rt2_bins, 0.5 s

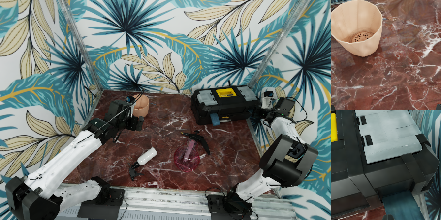R 462 -495 196, 82 -3 -57, -5 -100 -1, 0. L 315 185 232, 72 -18 -66, -24 -97 1, 94. Camera -101 20 817, 64 1 -77, 6 -100 3

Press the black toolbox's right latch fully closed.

0 124 113 124 129 126 123 255 128 128 128 128 128 128 1
